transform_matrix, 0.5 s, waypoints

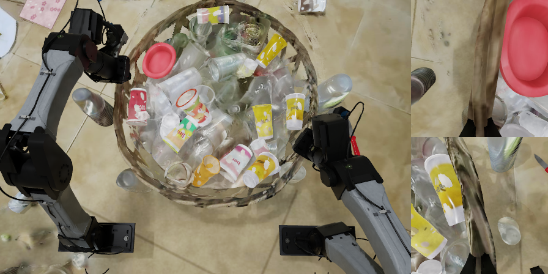R 267 -267 300, 48 -1 -88, -45 -86 -24, 6. L 444 229 312, 18 -28 -94, -16 -96 25, 7. Camera 86 -9 1085, 23 2 -97, 1 -100 -2
right matrix: 0.754 -0.448 0.481 0.267 -0.508 -0.861 -0.006 -0.267 0.417 -0.240 -0.877 0.300; gripper: 0.006
left matrix: 0.970 -0.159 0.181 0.444 -0.105 -0.955 -0.277 0.229 0.217 0.250 -0.944 0.312; gripper: 0.007

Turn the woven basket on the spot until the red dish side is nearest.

right matrix: 0.864 -0.131 0.487 0.344 -0.220 -0.967 0.128 -0.290 0.454 -0.218 -0.864 0.319; gripper: 0.000
left matrix: 0.959 0.121 0.255 0.367 0.174 -0.965 -0.195 0.238 0.222 0.232 -0.947 0.330; gripper: 0.000
